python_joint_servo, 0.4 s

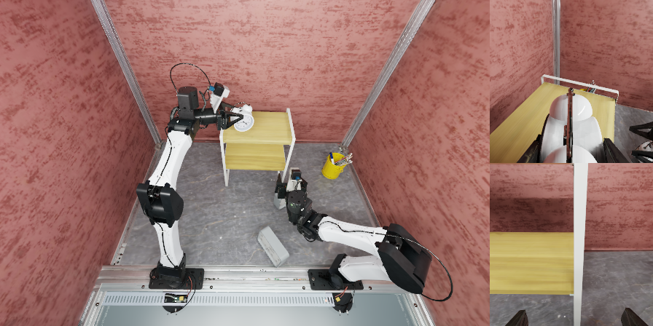R joints 47 75 32 35 47 6, 338 -129 218, 100 0 -9, 0 -100 1, 69. L joints -8 113 124 -21 65 7, 471 81 431, 28 -96 -8, -96 -29 6, 46. Camera -138 66 881, 64 -2 -77, 0 -100 2
right.servo_j([0.815, 1.310, 0.554, 0.603, 0.813, 0.099])
right.gripper.move(0.069)
left.servo_j([-0.131, 1.967, 2.157, -0.375, 1.127, 0.114])
left.gripper.move(0.046)

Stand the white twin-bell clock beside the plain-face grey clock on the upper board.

left.servo_j([-0.109, 2.041, 2.263, -0.374, 1.182, 0.127])
left.gripper.move(0.001)
